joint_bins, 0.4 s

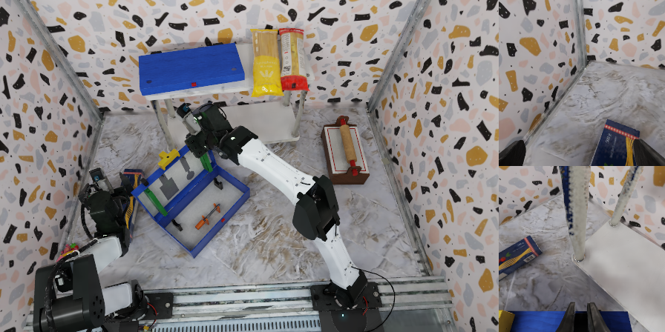R joints 44 128 125 -34 -3 -2, 441 138 228, 54 59 -59, 74 -67 0, 12. L joints 11 74 17 45 -13 2, 349 412 143, 89 41 -21, 40 -91 -7, 95. Camera -121 -12 949, 53 -3 -85, -5 -100 0

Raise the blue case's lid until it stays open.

128 128 128 128 128 128 23 128 128 128 128 128 128 255
